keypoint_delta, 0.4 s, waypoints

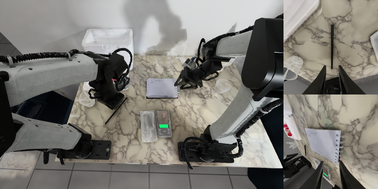R 175 523 370, -57 82 2, 82 57 -8, 37. L -130 511 258, -1 100 -2, 84 0 -55, 30. Camera 573, -1 85 52, 100 1 0

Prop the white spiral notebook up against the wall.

R510505510502501500494497504 L499465499505500497498501502
